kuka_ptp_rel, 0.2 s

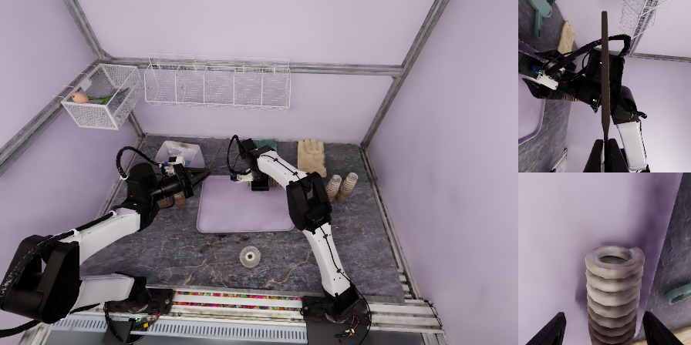R joints 33 137 117 -58 13 -62, 452 -59 44, 28 -8 -96, 96 5 28, 69. L joints -10 74 33 36 45 -90, 339 122 243, 56 -83 -8, 11 -2 99, 5. Camera -107 -62 824, 62 1 -79, 4 -100 1

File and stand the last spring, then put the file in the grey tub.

R: PTP_REL {A1 0.01, A2 0.71, A3 -0.25, A4 0.86, A5 -0.14, A6 -0.17}
L: GRIP(0.0)
